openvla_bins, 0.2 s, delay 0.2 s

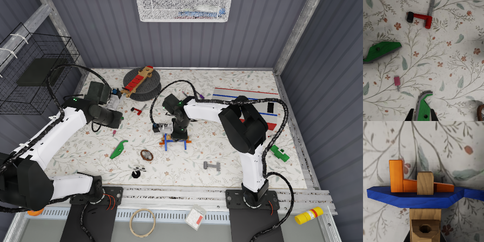R -28 80 907, -23 56 79, -6 -82 57, 22. L -269 2 831, 13 17 98, 96 23 -17, 17. Camera 818, -1 -56 -83

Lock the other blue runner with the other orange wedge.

128 128 128 128 128 127 120 128 128 128 128 128 128 48
